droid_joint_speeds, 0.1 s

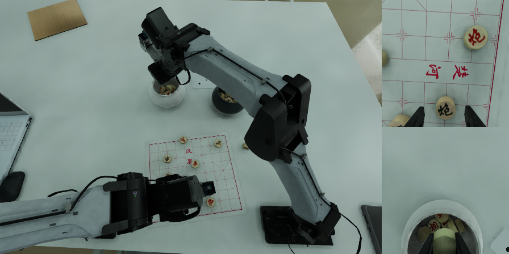R joints 43 143 137 -51 -1 -1, 449 111 118, 39 38 -84, 70 -72 0, 25. L joints -78 83 42 -32 0 0, 60 28 43, 7 -29 -95, -98 -21 0, 46. Camera 58 -3 561, 40 1 -92, 2 -100 -1

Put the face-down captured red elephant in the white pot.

[0.01, 0.17, 0.06, -0.04, 0.02, -0.03, 0.86, 0.00, 0.00, 0.00, 0.00, 0.00, 0.00, 0.51]
